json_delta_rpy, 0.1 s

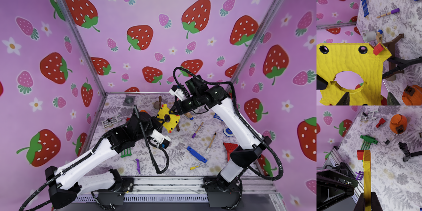R 275 -11 352, 12 71 -70, 58 -62 -53, 8. L 227 47 306, 59 -61 -52, -28 45 -85, 47. Camera -124 55 882, 64 0 -77, 0 -100 -1

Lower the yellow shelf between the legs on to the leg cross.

{"right": {"position": {"x": -0.2, "y": -0.1, "z": 0.4}, "grip": 0.00}, "left": {"position": {"x": -4.7, "y": 5.0, "z": 4.1}, "grip": 0.51}}
